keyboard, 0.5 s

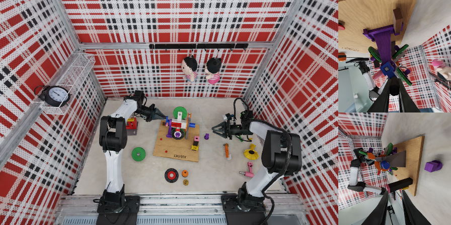R 263 735 478, -88 41 24, 39 91 -11, 29. L -43 721 566, 87 49 0, 16 -27 95, 17. Camera 880, 0 77 64, 100 0 0

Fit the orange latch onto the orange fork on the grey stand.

R> d40 f22 s31 k2 q2 l14 x1 L> x17
